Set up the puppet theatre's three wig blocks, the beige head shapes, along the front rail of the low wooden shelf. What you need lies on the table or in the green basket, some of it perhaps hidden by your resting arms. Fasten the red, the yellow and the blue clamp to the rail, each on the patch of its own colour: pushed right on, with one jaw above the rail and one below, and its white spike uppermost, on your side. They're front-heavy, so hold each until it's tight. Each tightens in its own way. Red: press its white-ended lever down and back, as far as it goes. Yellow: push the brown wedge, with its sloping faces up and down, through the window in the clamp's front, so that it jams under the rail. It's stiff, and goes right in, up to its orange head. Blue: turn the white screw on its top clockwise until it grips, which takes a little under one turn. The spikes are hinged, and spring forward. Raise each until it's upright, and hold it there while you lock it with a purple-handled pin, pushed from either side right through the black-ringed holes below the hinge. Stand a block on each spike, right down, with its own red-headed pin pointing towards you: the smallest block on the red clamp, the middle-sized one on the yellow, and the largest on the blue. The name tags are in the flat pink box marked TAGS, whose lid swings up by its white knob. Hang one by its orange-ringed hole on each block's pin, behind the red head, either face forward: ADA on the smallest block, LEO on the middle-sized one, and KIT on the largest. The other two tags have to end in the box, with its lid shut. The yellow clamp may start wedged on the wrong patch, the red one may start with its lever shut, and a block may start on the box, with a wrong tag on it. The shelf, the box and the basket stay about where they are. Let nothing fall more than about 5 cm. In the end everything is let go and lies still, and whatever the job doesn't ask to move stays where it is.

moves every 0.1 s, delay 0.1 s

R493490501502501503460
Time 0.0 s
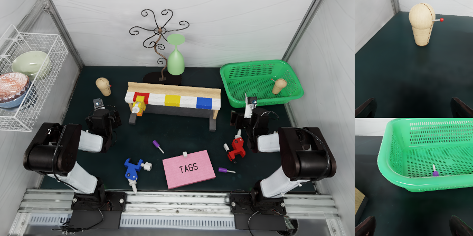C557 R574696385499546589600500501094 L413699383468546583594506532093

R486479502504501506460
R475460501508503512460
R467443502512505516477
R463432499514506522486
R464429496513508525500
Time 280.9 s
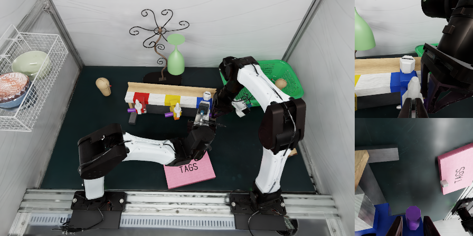C557 R537676368465593486492483402029 L528664363528515595596492473007

R499450501519486497500
R498450498522484496500
R495455495522483495500
R494461497522482495500
R495469500521483494500 L497496491
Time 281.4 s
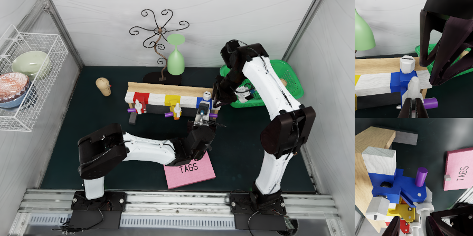C557 R535660370468595502507505400034 L528664363528515595596492473007

R495474501521483493500 L493492481
R494477503521484493500 L484482489498500501500
R493479505521484494500 L481469500497501501500
R493481507521485494500 L477461512496502501500
R493485507520485493500 L473460520495502501500
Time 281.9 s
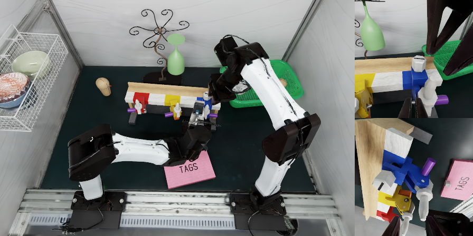C557 R531654369473595514527521406034 L520661362523517596597496477007

R492487507520485493500 L471467524494503502500
R492487507520485493500 L474473523493505502500
R492487507520485493500 L471479521492507502500
R492485507520486493500 L468482520491508502500
R490485507520485492500 L463482516490508502500
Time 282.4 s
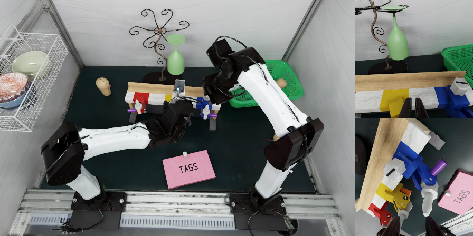C557 R528652368477594524546532417034 L502652375515525596599499485007

R490486508521485492500 L460483513490508501500
R489486508521485492500 L455485507489508501500
R489486507522485492500 L451488503488508500500
R487483507524484491500 L445493494486508499500
R486483507525483491500 L441498487484508497500
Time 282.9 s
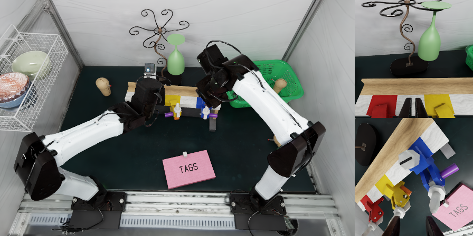C557 R523652367481592535564539434034 L475648384509538592600500490007

R484481507527482490500 L443509476483508495500
R482481507528481489500 L447520468482508494500
R480480505531480487500 L467532467484510494500
R477479503533479486500 L485536472488511494500
R475478499537478484500 L505525482493512495500
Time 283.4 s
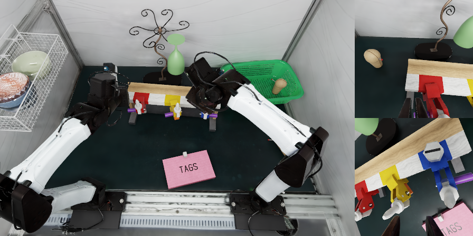C557 R516652365484585551585539463034 L444652378505554584600494498007

R472476497541477484500 L514510491497511496500
R472480493543477483500 L517494498501510496500
R472483491545479484500 L516489501503508496500
R476494489544483486500 L515489501503508497500
R479503487543487489500 L514489501503507497500
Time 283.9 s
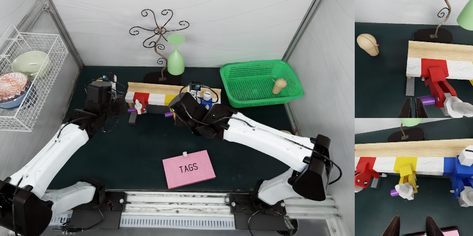C557 R505657355481566573598518509034 L444660374510560580600492494007

R488516491536492495500 L512489501503506497500
R495523496530496501500 L509489502503504498500
R498513510523500507500 L506489502504502498500
R495501519519502510500 L503489503504501499500
R489485520514502512500 L502492502503501499500
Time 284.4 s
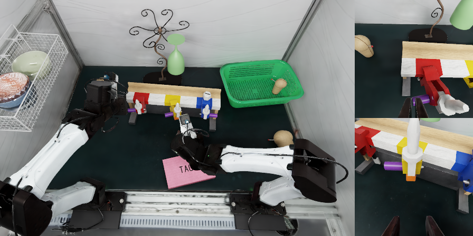C557 R505678349478547586596495527034 L446659374514559579599490490007

R490481515511503511500 L501495502
R493479510508503509500 L501498501
R496482507507502507500
R498486506505502505500
R498488505505502504500
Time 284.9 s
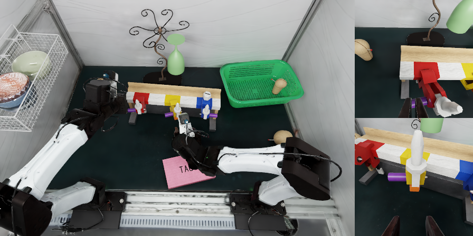C557 R502676352476539589596499527034 L446657374516557581599489488007

R499491504504502504500
R500493503502502503500
R500497502
hold
hold
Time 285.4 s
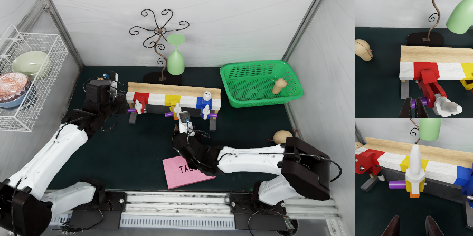C557 R502673353476534591597501525034 L447657374516557581599489488007

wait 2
R498502509501500500500
R496504518
R495503516
R491501515
R487497513501497502500
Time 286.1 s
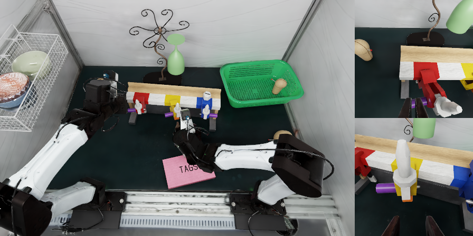C557 R504676358481535592598499521034 L447657374516557581599489488007

R485496514501497503500
R487497513501497502500
R488496509501496502500
R489495507501496502500
R488495507501496503500
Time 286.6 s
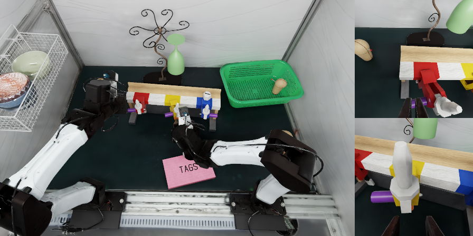C557 R502678363480534592598498521034 L447657374516557581599489488007

R488496508501497503500
R489497509501497502500
R489496507501497502500
R490495505500497502500
R491494502500496502500
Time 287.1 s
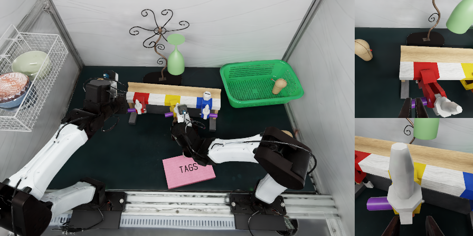C557 R501679366480534592598499521034 L447657374516557581599489488007

R491494501500496502500
R493495500500497501500
R493495500500497502467
R494495500501498502467
R496497499500498501485
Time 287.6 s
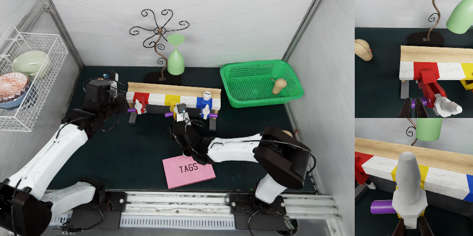C557 R500678366478534592597500523014 L447657374516557581599489488007

R497497500501499501490
R497497500501499501490
R497497500501499501490
R497497500
R498497500
R498497501
R498497501
R498497501
R498497500
R499497501
R499497501
R496501504498504501490
R493504506495508501490
R491508509493513501490
R492512511492516501490
R493515513491518501490
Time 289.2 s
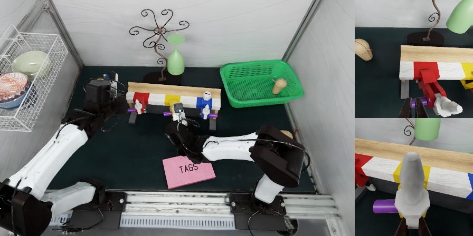C557 R497678366485536592599500516012 L447657374516557581599489488007

R495518515491519502490
R498520516492520501490
R500522515493520501490
R503522513494520500490
R505521513496521500490
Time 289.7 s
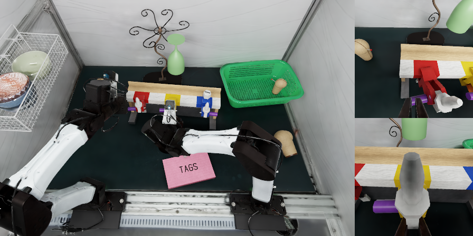C557 R492677368507537593600500492012 L447657374516557581599489488007

R506518513499520500490
R507515513502521500490
R515516515500511500490
R522517517497502500490
R528516518496493500490
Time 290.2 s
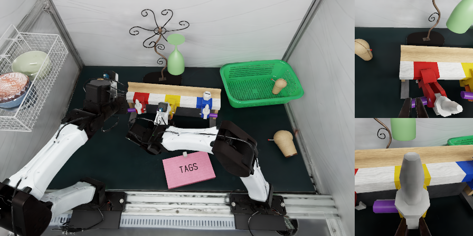C557 R489678367522534591597499477012 L447657374516557581599489488007

R532515517496488498490
R536513516498486495490
R537511514500486494490
R528513515499496495490
R519514515497506496490
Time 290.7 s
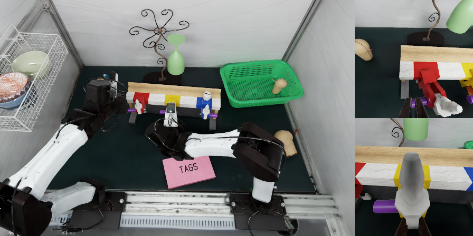C557 R494678367500534594600500500012 L447657374516557581599489488007

R512515517496516497490
R508515517496521498490
R507514517497523498490
R507512516498523499490
R515512515498513499490
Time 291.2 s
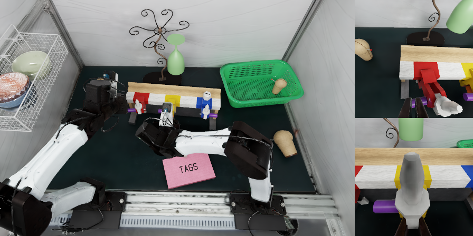C557 R491678367513534593599499486012 L447657374516557581599489488007

R522513516497504500490
R527512515498497499490
R529511515498495498490
R529512514498495496490
R527512514498497496490
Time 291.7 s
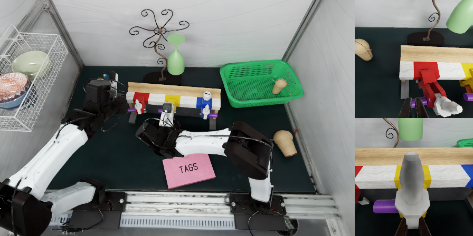C557 R492678367510534594599500490012 L447657374516557581599489488007

R522511514498503496490
R518512514498508497490
R515512514498511497490
R515512514498511497490
R517512513498510497490
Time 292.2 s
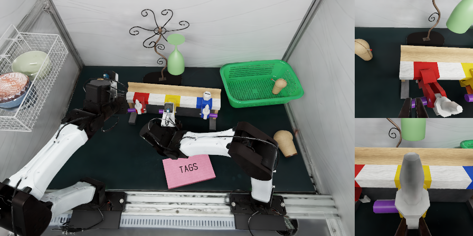C557 R492678367508534594600500492012 L447657374516557581599489488007

R518512513498508497490
R518512513498507497490
R518512513498507497490
R518512513498507497490
R518512513498507497490
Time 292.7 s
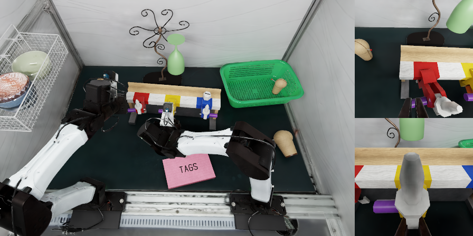C557 R492678367509534593600500490012 L447657374516557581599489488007

R519512513499507497490
R519512513499507497490
R519512513499506497490
R518512513499506497490
R508506506499503499490
R499501499499500500490
R499501500499500500524
R500501500499500500524
R501502500500501499519
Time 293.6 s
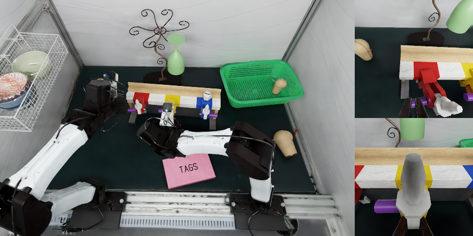C557 R491678368508535593600501491025 L447657374516557581599489488007

R506505499500502497500
R507505499500502497500
R507505499500502497500
R507505499500502497500
R507505499500502497500
R506501489500502497500
R505497478500502497500
R511485477498503497500
R514472478496502499500
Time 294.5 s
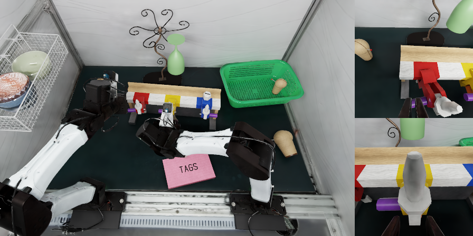C557 R491678365509536593600500490034 L447657374516557581599489488007

R525457488495504502500
R535447494494505504500
R541446499492504505500
R545452502490504504500
R549459501488503503500 L503486499506499502527
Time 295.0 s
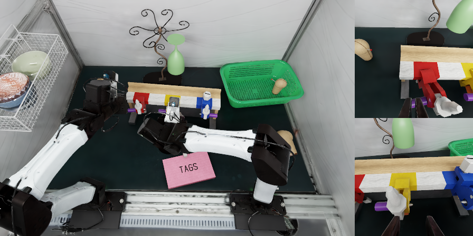C557 R499663362512541591599503486034 L447657374516557581599489488007

R550462498487502503500 L507472498511499504527
R554465494486501503500 L511447492521497504515
R558466492486501504500 L510426488530493504500
R564472488485501506500 L514444482528488501500
R567477486484500507500 L516470478523483498500
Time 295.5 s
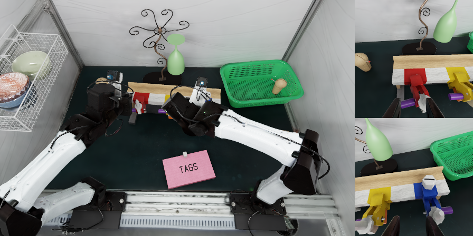C557 R519648364514552584597508478034 L454645369518543589598495483033

R571496487482499511500 L513520480510480498500
R572513490480499514500 L507557483500479500500
R562539499482496516500 L498571484497478501500
R547554507486492518500 L495572482498480501500
R526552510492488517500 L491554492502483500500
